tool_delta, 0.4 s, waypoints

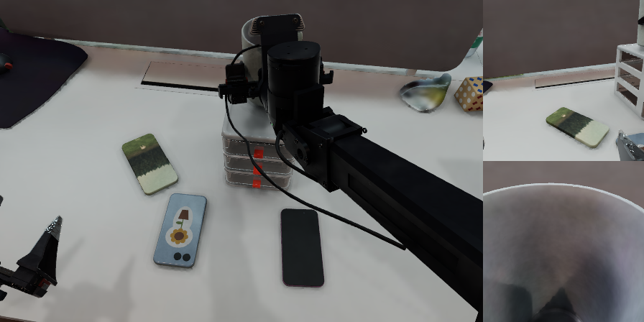R 42 373 472, -14 26 95, 99 0 15, 79. L -294 423 216, 32 -3 95, 95 4 -32, 87. Camera 601, 0 81 59, 100 0 0

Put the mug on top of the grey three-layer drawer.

R491503503499498500474 L500500500
